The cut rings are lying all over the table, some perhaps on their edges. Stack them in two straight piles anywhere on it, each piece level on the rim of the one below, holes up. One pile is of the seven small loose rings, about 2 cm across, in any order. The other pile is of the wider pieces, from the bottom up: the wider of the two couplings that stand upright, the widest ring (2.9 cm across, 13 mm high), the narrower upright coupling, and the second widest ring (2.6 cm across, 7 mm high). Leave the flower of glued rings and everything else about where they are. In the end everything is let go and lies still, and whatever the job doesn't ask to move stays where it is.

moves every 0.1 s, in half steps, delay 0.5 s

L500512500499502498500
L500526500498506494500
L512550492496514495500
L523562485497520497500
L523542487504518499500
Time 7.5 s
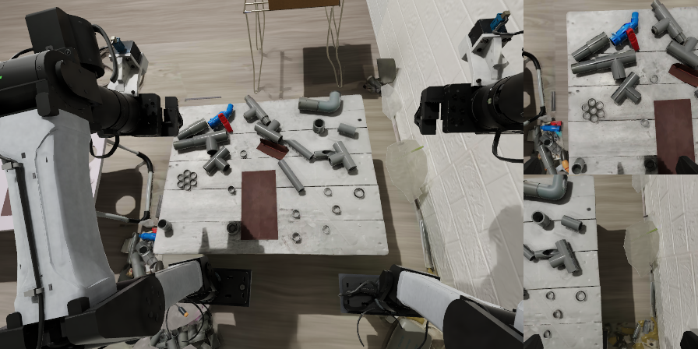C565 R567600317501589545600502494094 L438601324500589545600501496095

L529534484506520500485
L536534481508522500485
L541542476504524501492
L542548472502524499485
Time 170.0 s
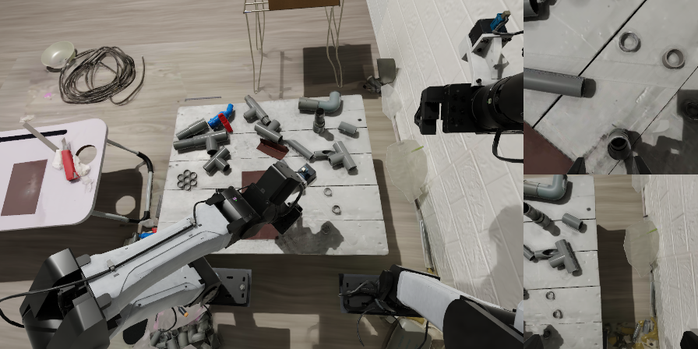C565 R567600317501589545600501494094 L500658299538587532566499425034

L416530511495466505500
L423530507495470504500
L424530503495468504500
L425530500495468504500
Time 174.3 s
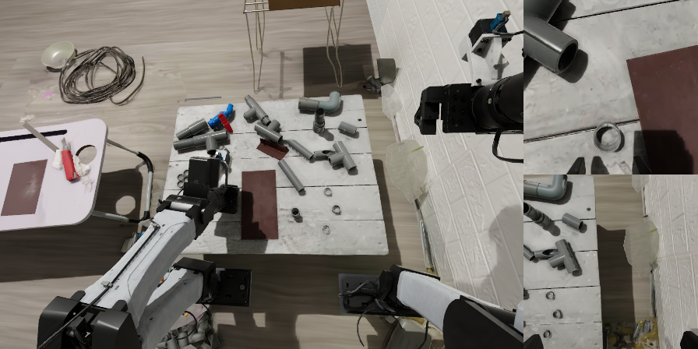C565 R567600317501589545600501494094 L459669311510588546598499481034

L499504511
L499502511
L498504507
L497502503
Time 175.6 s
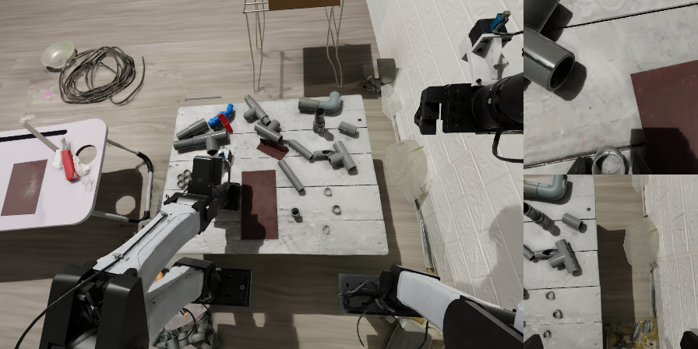C565 R567600317501589545600501494094 L459672315510588547598499481034

L501498502500500500494
L501498502500500500494
L501498502500500500494
L501498502500500500495
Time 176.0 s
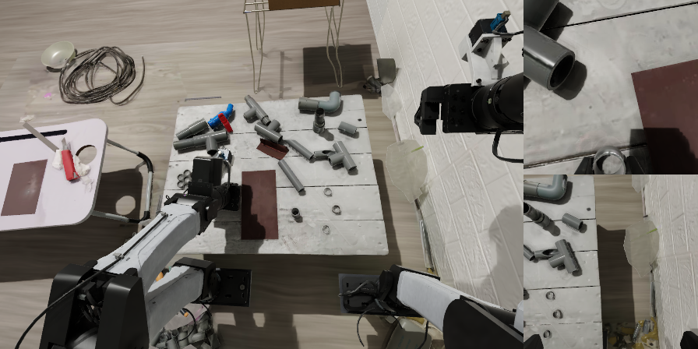C565 R567600317501589545600501494094 L459672315510588547598499481025

L501498502500500500495
L501486502500500500507
L501476502
L527458499500512500500
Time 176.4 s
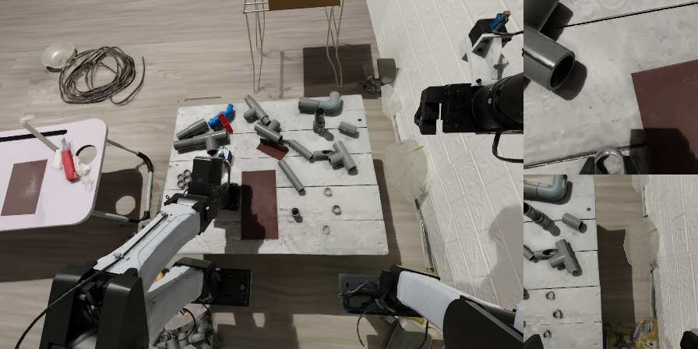C565 R567600317501589545600501494094 L459672315510588547598499481020

L551442498502524499500
L576444491502536499500
L581456479498538501500
L572472474494534502500
L570476468494534502500
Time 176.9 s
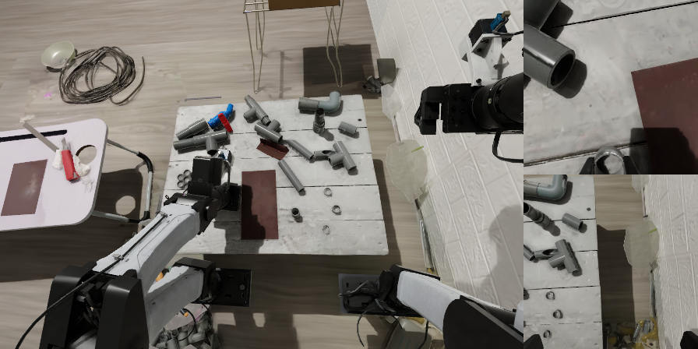C565 R567600317501589545600501494094 L459672314510588547598499481020

L574474467496534501500
L572474467498532501500
L571472465498532501500
L570472461498532501500
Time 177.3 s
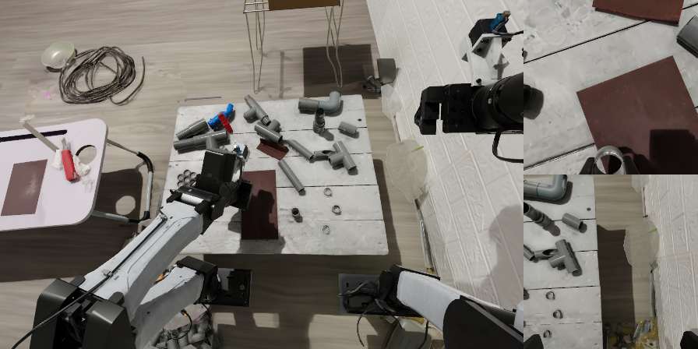C565 R567600317501589545600501494094 L470664314518587546593500464020

L555476468498526501500
L551480467498524501500
L545484467498522501500
L541486468498520501500
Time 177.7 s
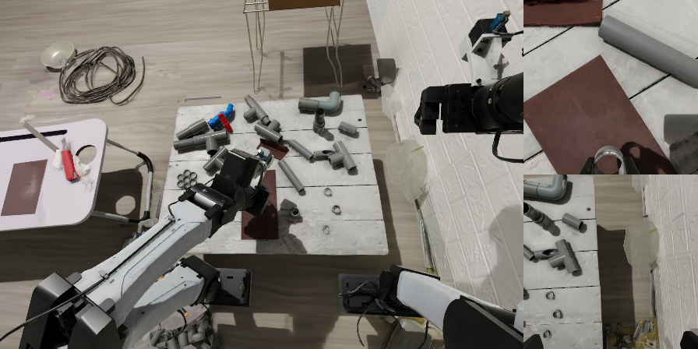C565 R567600317501589545600501494094 L482661309526587541584500446020

L536486471498518501500
L529490477498514501500
L528490480498512501500
L522492483498510501500
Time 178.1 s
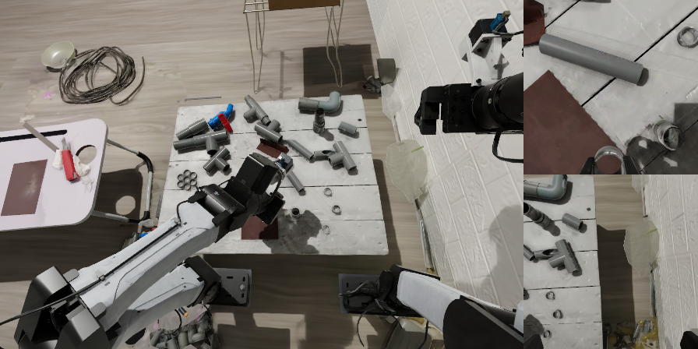C565 R567600317501589545600501494094 L492658304533587536574500433020

L519494486500508500500
L517496487
L518498489500506500500
L516500489
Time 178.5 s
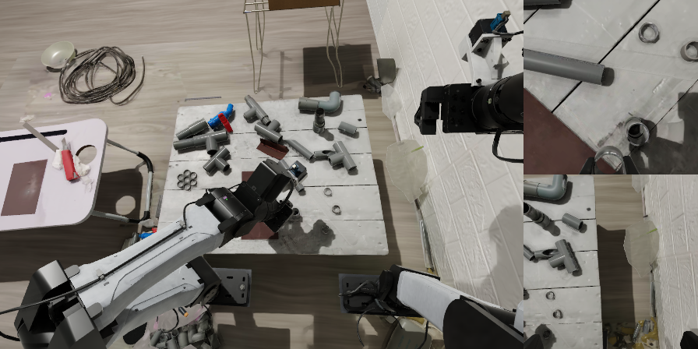C565 R567600317501589545600501494094 L497658299536588532567500426020

L511502495
L510502499
L507500502
L506500500
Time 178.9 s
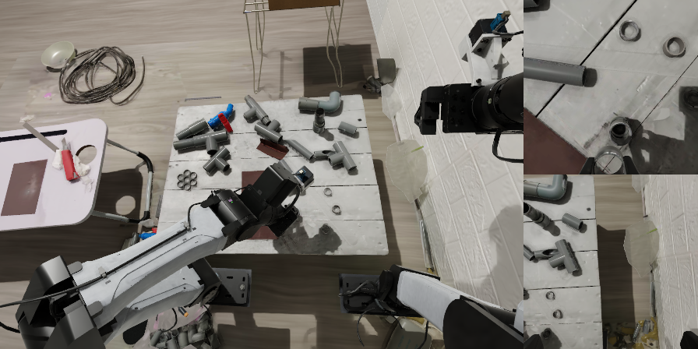C565 R567600317501589545600501494094 L500658296537588530563500422020

hold
hold
hold
hold
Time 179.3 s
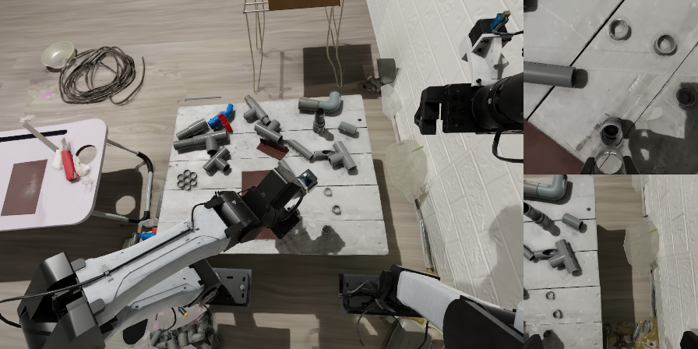C565 R567600317501589545600501494094 L501659295537588529561500421020

hold
hold
hold
hold
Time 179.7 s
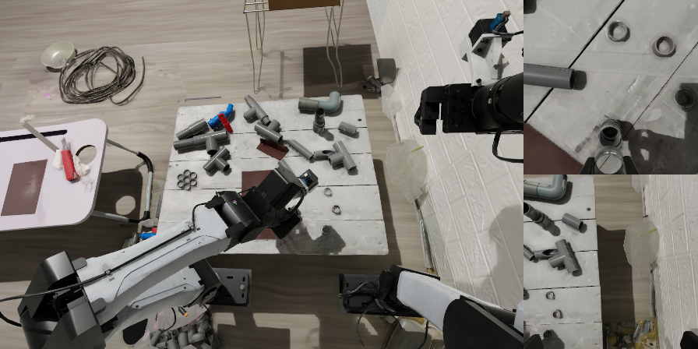C565 R567600317501589545600501494094 L501659295538588529561500421020

L501504502
L503506503
L505508505
L505510505
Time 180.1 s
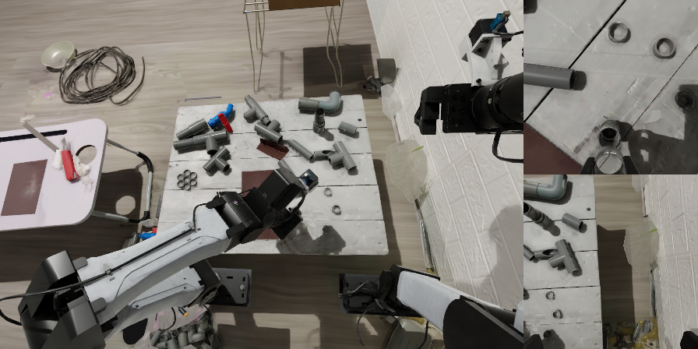C565 R567600317501589545600501494094 L502659295538588529562500422020

L505510505
L505510503
L503512503
L502514501
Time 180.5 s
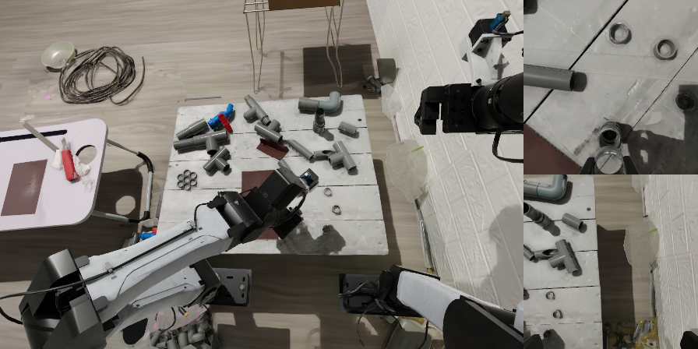C565 R567600317501589545600501494094 L502659296537588530562500422020

L500514500
L500514500
L499512498
L499512498
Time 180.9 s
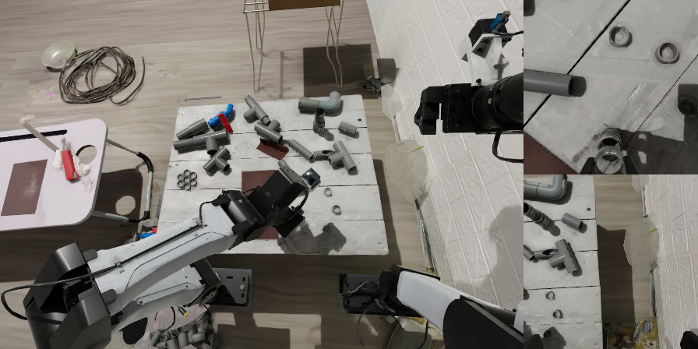C565 R567600317501589545600501494094 L503660296538588530562500422020

L499512498
L498512499
L498510499
L498510499
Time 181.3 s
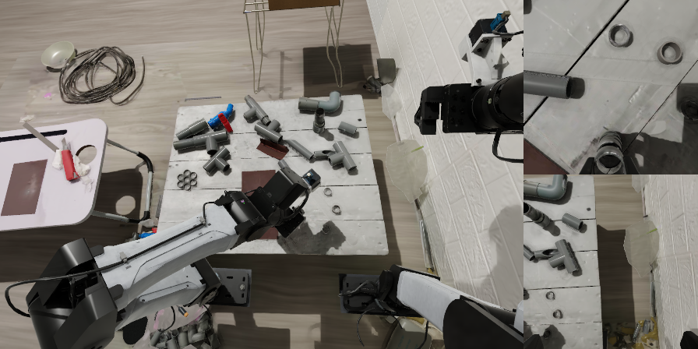C565 R567600317501589545600501494094 L503662297538588530562500422020

L498508499
L498508499
L498506499
L498506499
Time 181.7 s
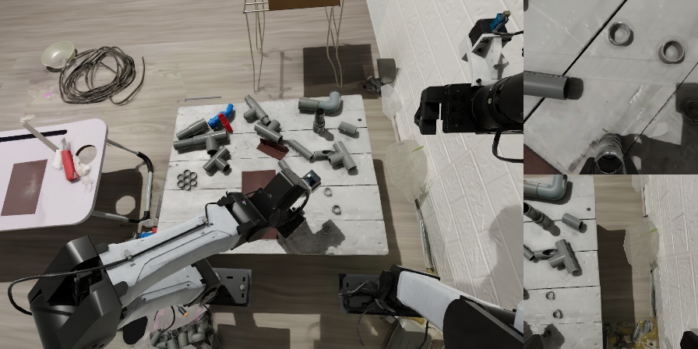C565 R567600317501589545600501494094 L503663297538588530562500422020

L495506497
L495506497
L495506497
L495504497
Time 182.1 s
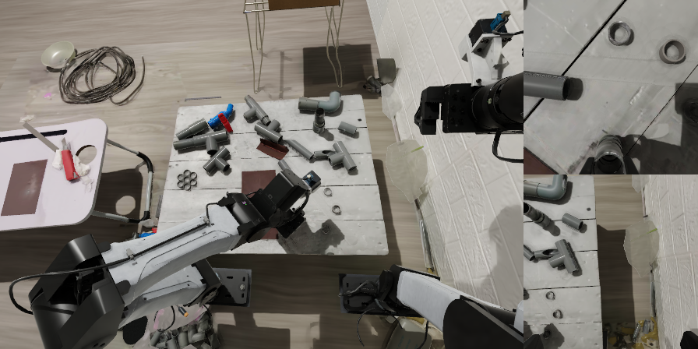C565 R567600317501589545600501494094 L504664297538588530562500422020

L496504499
L497504497
L497504497
L495504497
L495504497
L495504497
L497504497
L495504497
L498502499
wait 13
L499502498500502500514
L499502498500500500514
L499500498500500500509
hold
hold
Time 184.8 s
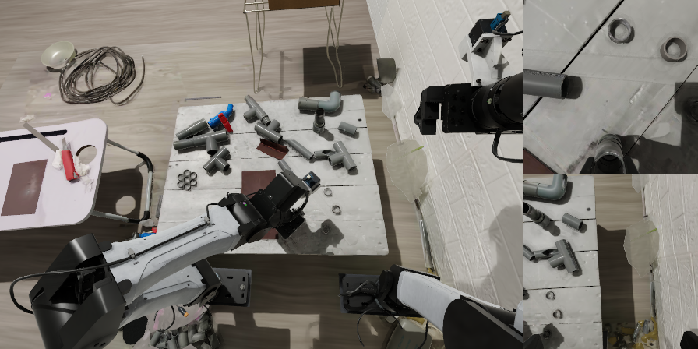C565 R567600317501589545600501494094 L503665297538588530562500422020

hold
L501484502
L501472502
L502460501
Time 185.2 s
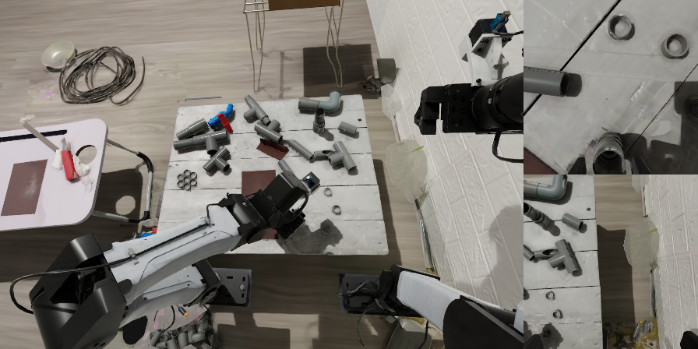C565 R567600317501589545600501494094 L503665296537588529562500422033

L505450505
L508456506
L503466503
L501480502
L502482501
L505482505
L508480506
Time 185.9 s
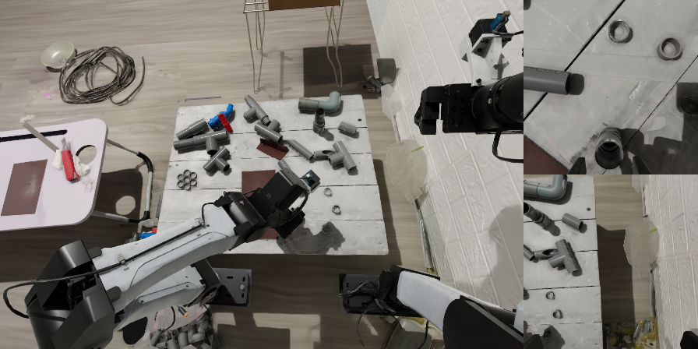C565 R567600317501589545600501494094 L503661296537588529562500422033

L508480508
L508480508
L508480508
L508480508
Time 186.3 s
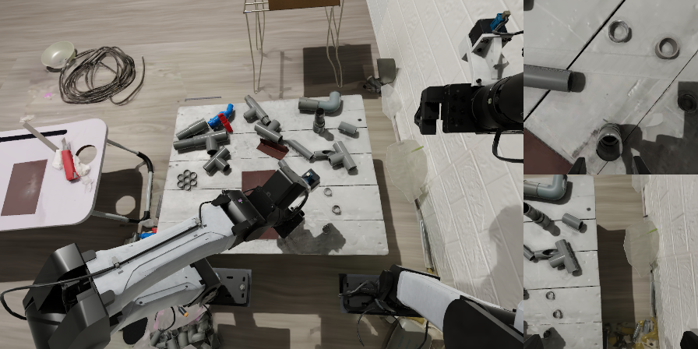C565 R567600317501589545600501494094 L502660296536589529562500422033

L508480508
L508482506
L505490503
hold
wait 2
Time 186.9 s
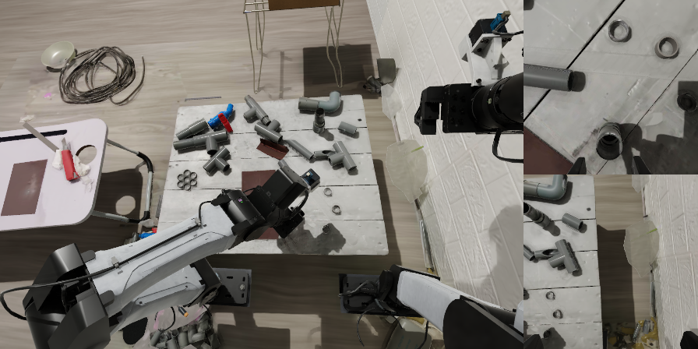C565 R567600317501589545600501494094 L502660296536589529562500422033

L502486499500502500500
L502472499500504500500
L526462503499508498500
L547458503499514498500
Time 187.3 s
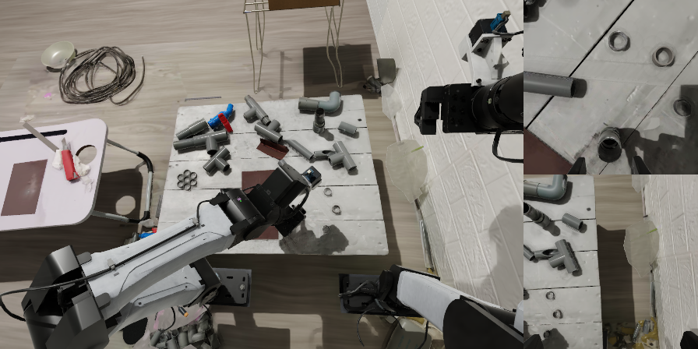C565 R567600317501589545600501494094 L503658296538588530562500422033

L565494500498516501500
L571532494497518503500
L552546492495514505500
L549540497498510501500
L552526502503508495500
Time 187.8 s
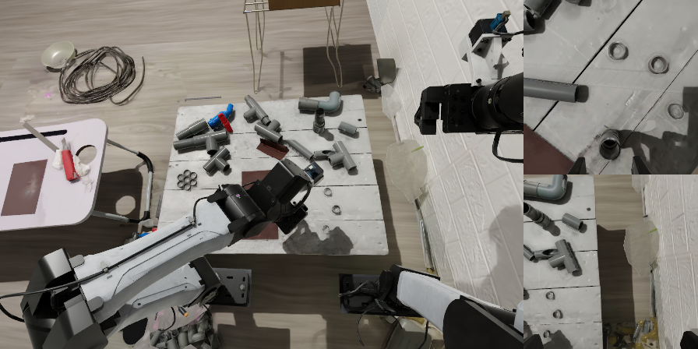C565 R567600317501589545600501494094 L505653298539587531562500421033

L553522504504508493500
L549522505504508493500
L543520506502506493500
L538518504502504493500
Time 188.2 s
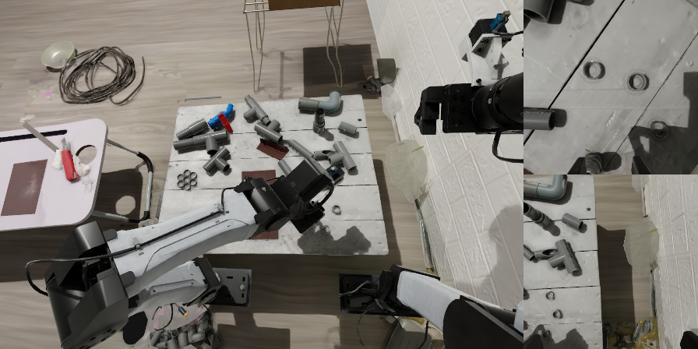C565 R567600317501589545600501494094 L513656297538589525555500417033

L534516503503504495500
L528514503503504495500
L526516503
L523518502
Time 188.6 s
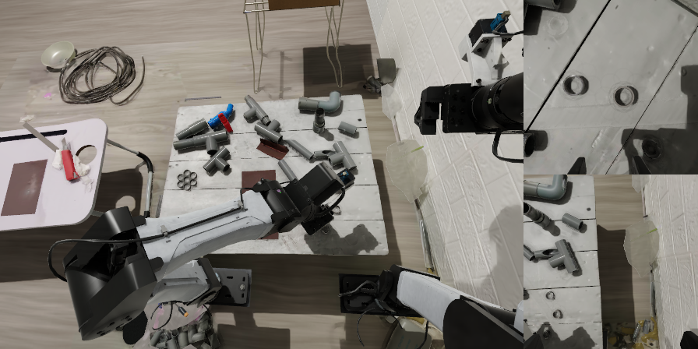C565 R567600317501589545600501494094 L519660296539589524552500414033

L521516500
L517514501
L513514503
L511514501
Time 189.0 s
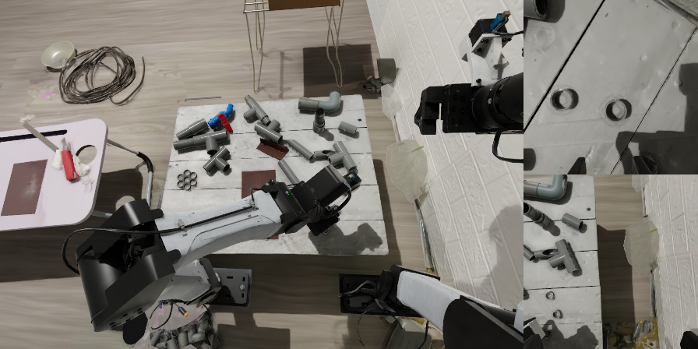C565 R567600317501589545600501494094 L523662296541588524550500413033

L508512500
L506512498
L506512498
L504512499
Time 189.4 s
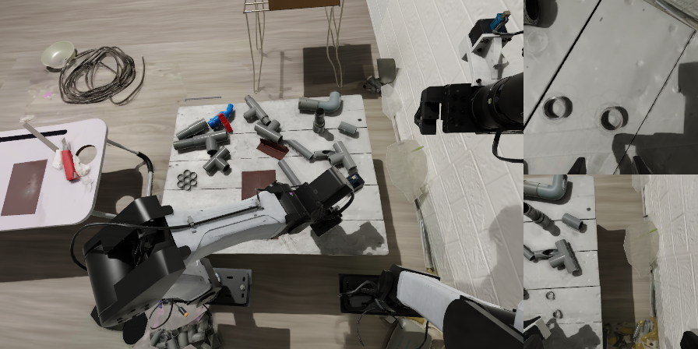C565 R567600317501589545600501494094 L524664296542588524549500413033

L504512499
L504512499
L504512499
L504512499
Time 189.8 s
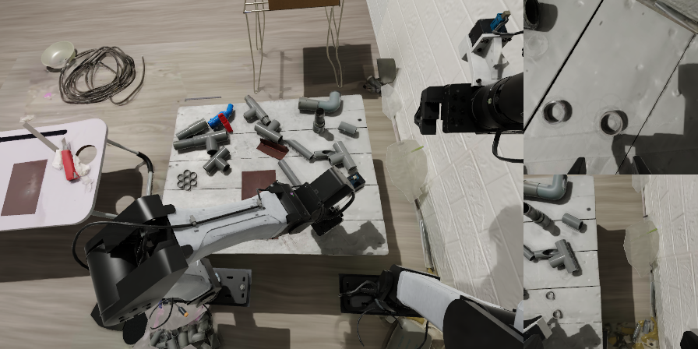C565 R567600317501589545600501494094 L525664297542587524549500413033

L504512499
L504512499
L501508498
L499506498
L498504499
L498504499
L497506497
L497506497
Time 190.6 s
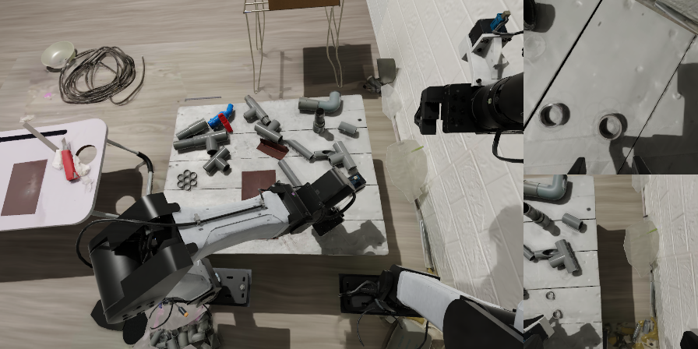C565 R567600317501589545600501494094 L526665297542587524549500413033

L497504497
L495506497
L495506497
L495506497
L501512502
L505518505
L510524506
L512524507
L510512507
L513508509
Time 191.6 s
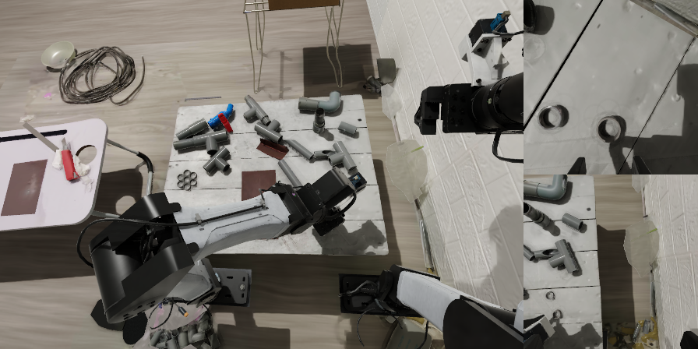C565 R567600317501589545600501494094 L526665297543587524549500413033

L513506509
L513508509
L513510509
L513508509
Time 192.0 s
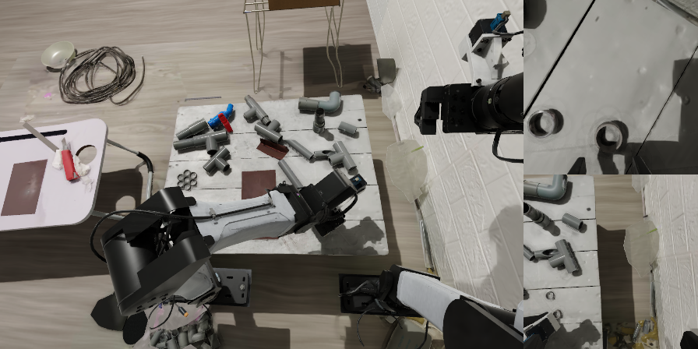C565 R567600317501589545600501494094 L527669297541588523549500413033

L513504509
L513500509
L510500507
L510498507
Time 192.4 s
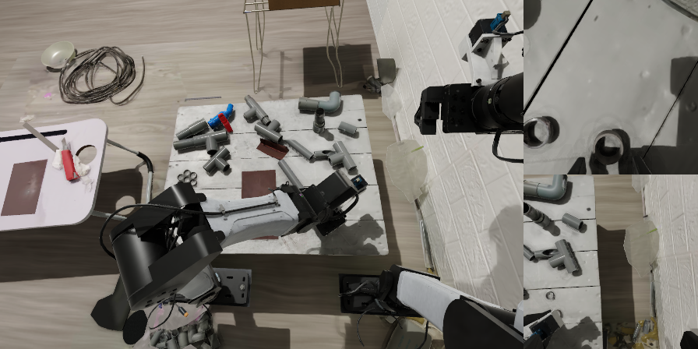C565 R567600317501589545600501494094 L528671298541588523549500413033

L508498506
L505498505
L503498503
L503498503
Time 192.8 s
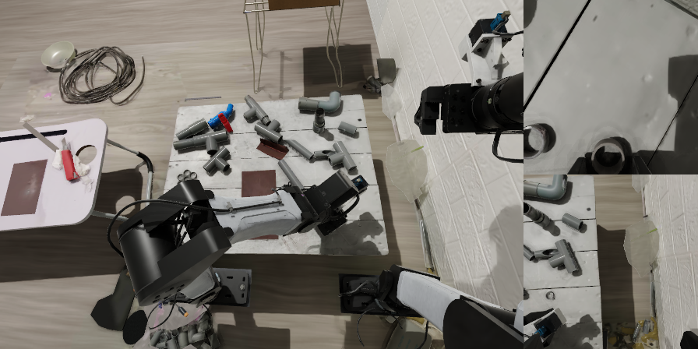C565 R567600317501589545600501494094 L529673298542588523549500413033

L503498503
L503498503
L503498503
hold
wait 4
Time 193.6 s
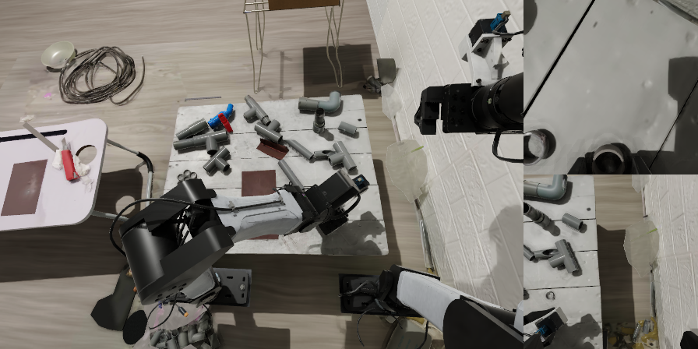C565 R567600317501589545600501494094 L530672299542588524549500413033

L500500500500502500495
L500500500498502501495
L500500500500502500494
L499502498500502500494
L497502497501502502494
L497502497501502502494
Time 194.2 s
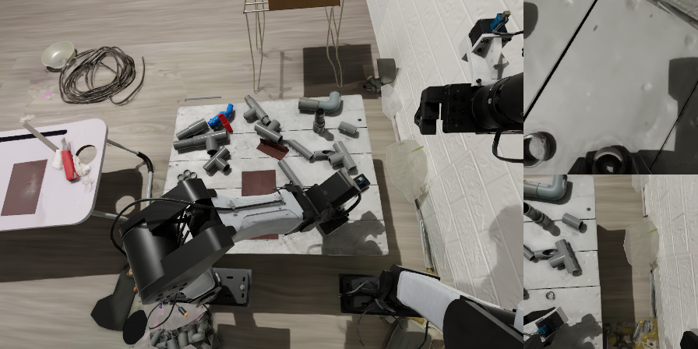C565 R567600317501589545600501494094 L530672299542587524549500413033

L498502499501502502494
L498502499499502502494
L498502499499502502494
L497502497501502502495
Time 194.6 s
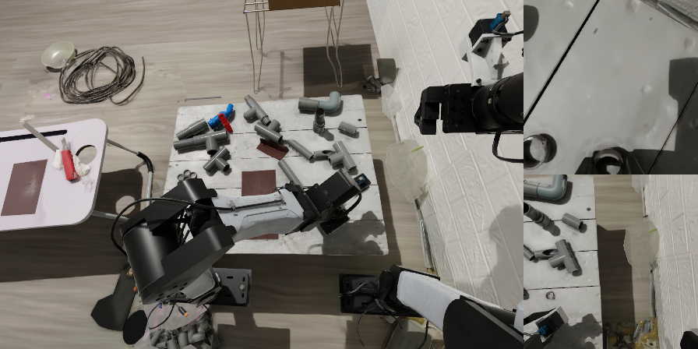C565 R567600317501589545600501494094 L530672299543587524549500413024

L495504495499502502495
L493488496499502502507
L493472498
L480438495499498502500
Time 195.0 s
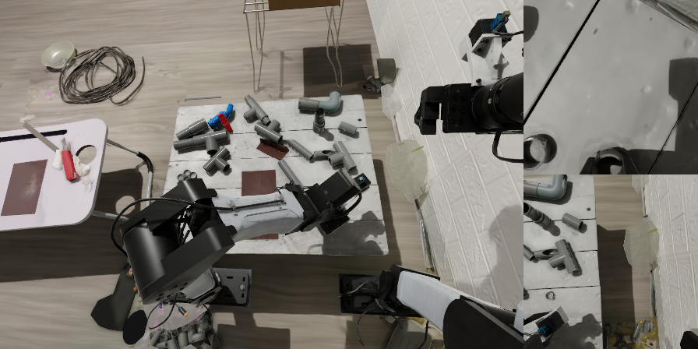C565 R567600317501589545600501494094 L531672299543587524549500413020

L468402497500496500500
L443380495502492499500
L420378496500488500500
L396394486497486505500
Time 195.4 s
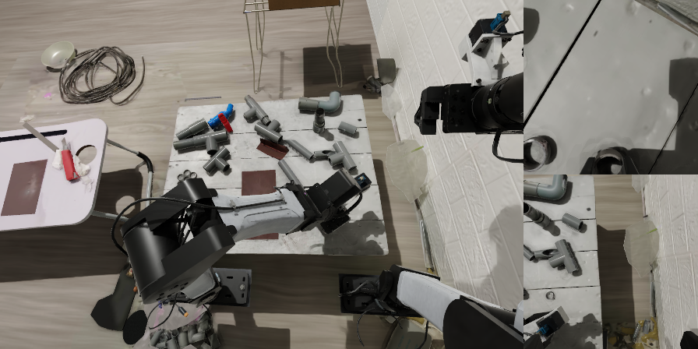C565 R567600317501589545600501494094 L531672299542587524549500413020

L382410479494488510500
L382446471493490510500
L383478469493490510500
L410504469493496510500
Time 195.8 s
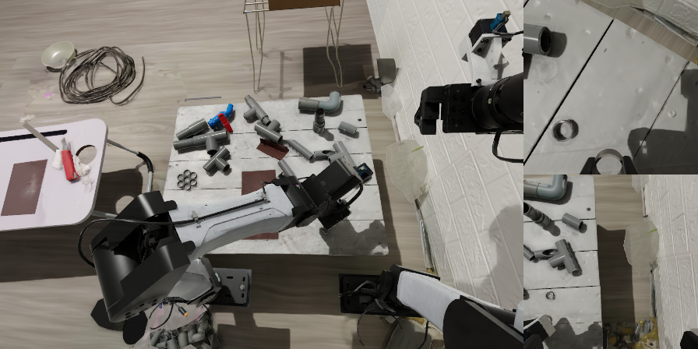C565 R567600317501589545600501494094 L528657300545586526551500414020

L433544469491500513500
L457564473491502511500
L467566478494502508500
L480550487499500502500
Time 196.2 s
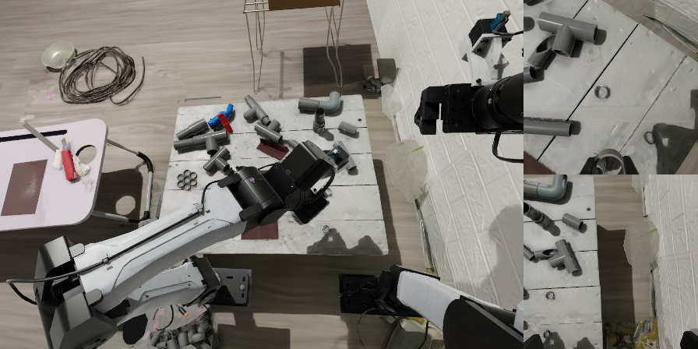C565 R567600317501589545600501494094 L513640300544584531558500419020

L493532498
L498524501505500495500
L498522501
L496520499
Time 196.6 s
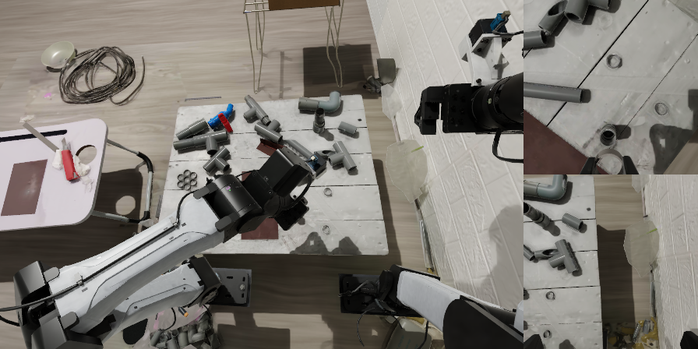C565 R567600317501589545600501494094 L505643297540587530561500421020

L496520499
L496520499502498499500
L496518499
L496518499
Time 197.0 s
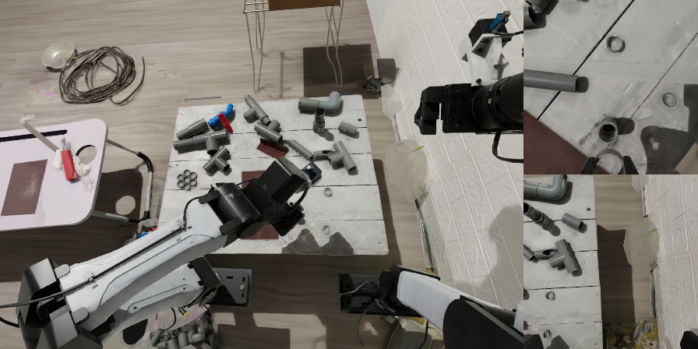C565 R567600317501589545600501494094 L502651295538588528561500421020

L493520498
L493520496
L493516496
L493512496
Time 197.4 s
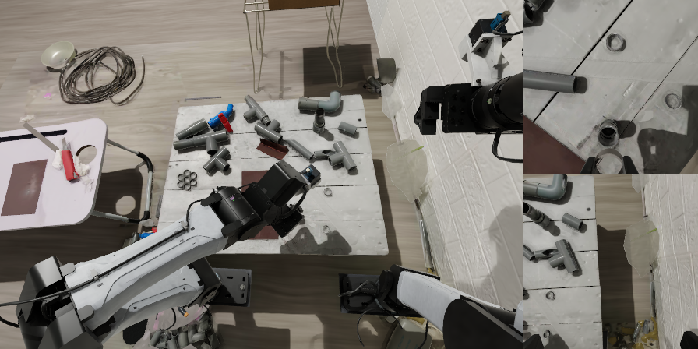C565 R567600317501589545600501494094 L502653295538588529561500421020

L491512496
L490512494
L492512494
L492512494
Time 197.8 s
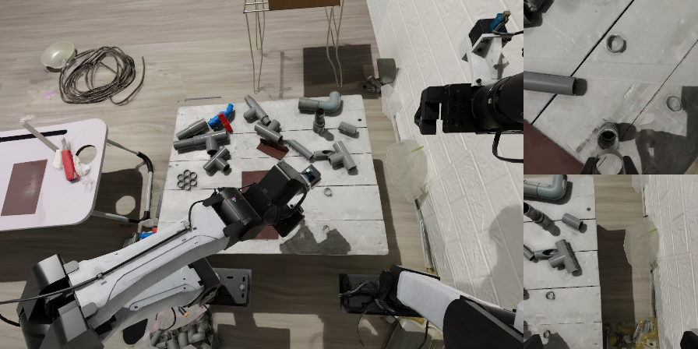C565 R567600317501589545600501494094 L503654296539587529561499421020

L490512494
L490512494
L490512494
L490512494
L490512494
L490512494
L493514496
L495516497
L496518499
L496520499
L496520499
L496520499
L496520499
L496518499
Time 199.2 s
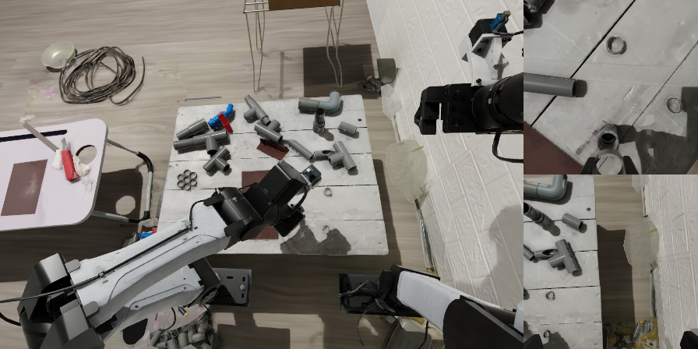C565 R567600317501589545600501494094 L503655296539587530562499421020

L496520499
L496520499
L493520498
L493520498
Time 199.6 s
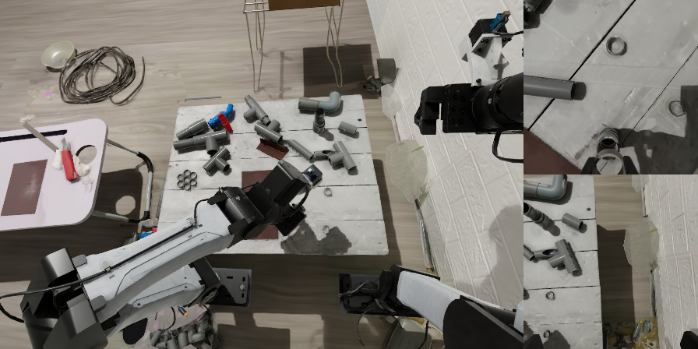C565 R567600317501589545600501494094 L504656297539587529562499421020

L491518496
L491518496
L491518496
L491518496
